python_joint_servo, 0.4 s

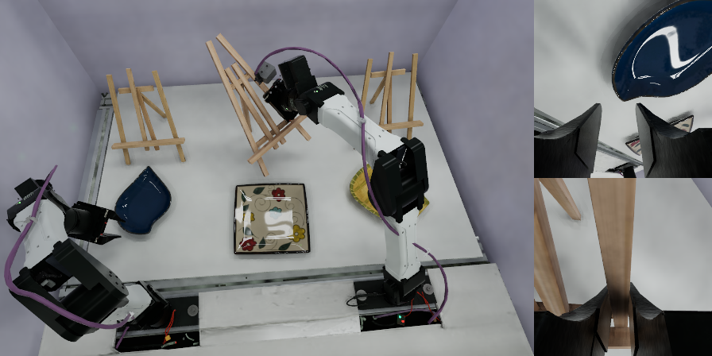R joints 27 121 110 -33 -1 -22, 509 -57 157, 63 35 -69, 67 -70 25, 14. L joints 41 81 56 -58 15 -29, 212 411 80, 25 -11 -96, 90 -34 27, 36. Camera -95 26 884, 47 -3 -88, -8 -100 -1
right.servo_j([0.463, 2.112, 1.926, -0.573, -0.016, -0.391])
right.gripper.move(0.014)
left.servo_j([0.707, 1.410, 0.970, -1.006, 0.254, -0.512])
left.gripper.move(0.036)

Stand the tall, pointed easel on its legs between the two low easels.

right.servo_j([0.589, 2.062, 1.732, -0.218, 0.495, 0.018])
right.gripper.move(0.000)
